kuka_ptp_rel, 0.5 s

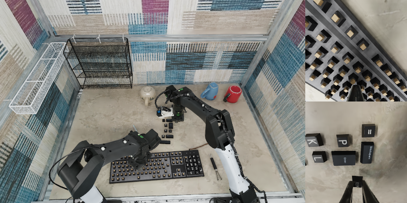R joints 28 140 125 -71 4 -58, 436 -81 38, 7 -2 -100, 100 -6 7, 14. L joints -45 94 54 -51 0 -93, 183 120 29, -2 2 -100, 74 -67 -3, 0. Camera -117 55 899, 63 0 -78, -2 -100 -2

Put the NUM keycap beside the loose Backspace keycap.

R: PTP_REL {A1 0.28, A2 0.75, A3 -2.62, A4 3.16, A5 0.03, A6 0.33}
R: GRIP(0.0)
L: PTP_REL {A1 0.00, A2 -0.03, A3 0.03, A4 -0.05, A5 0.00, A6 0.00}
